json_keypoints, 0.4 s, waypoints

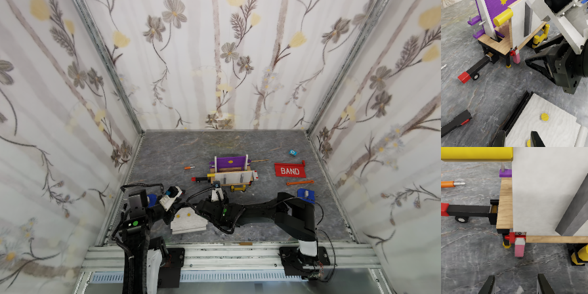R 257 69 73, 85 8 -53, 9 -100 1, 35. L 180 220 153, 56 -64 -52, -76 -65 -1, 22. Camera -127 63 893, 64 -2 -77, -1 -100 1
{"right": {"points": [154.9, 59.9, 136.2, 254.0, 96.4, 72.9, 259.1, 41.5, 73.3]}, "left": {"points": [113.1, 297.4, 215.8, 164.1, 206.5, 152.7, 195.9, 233.8, 153.0]}}

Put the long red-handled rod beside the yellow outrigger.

{"right": {"points": [149.7, 53.9, 147.9, 250.3, 90.3, 86.8, 254.8, 34.9, 86.6]}, "left": {"points": [112.9, 298.0, 216.6, 163.7, 207.1, 153.5, 195.1, 233.9, 153.7]}}
